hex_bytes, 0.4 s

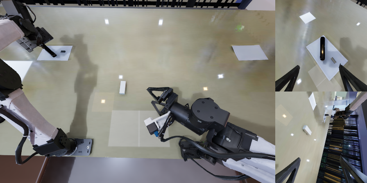R 60 374 141, -72 32 62, -24 -95 21, 91. L -559 409 484, -57 68 46, 63 1 78, 91. Camera 549, 0 91 41, 100 0 0

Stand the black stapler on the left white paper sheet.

8008008008008008000008017FC7FD80080080000C
